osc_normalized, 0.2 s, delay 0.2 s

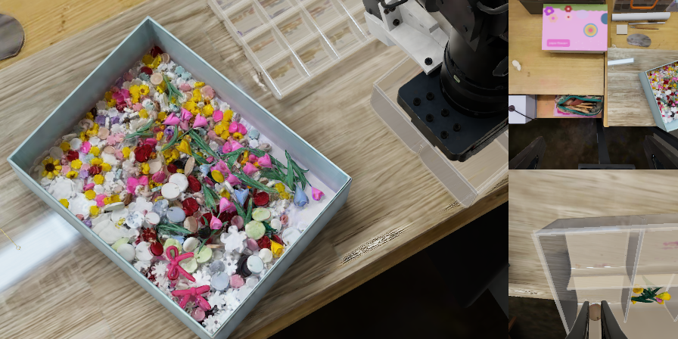R 233 -211 47, -7 0 -100, 13 -99 -1, 13. L 273 278 313, 46 2 -89, 2 -100 -1, 95. Camera 58 74 844, 27 -15 -95, -50 -87 0

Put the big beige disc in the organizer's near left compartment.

[0.001, 0.000, -0.028, 0.000, 0.000, 0.000, 0.73, 0.000, 0.000, 0.000, 0.000, 0.000, 0.000, -1.00]
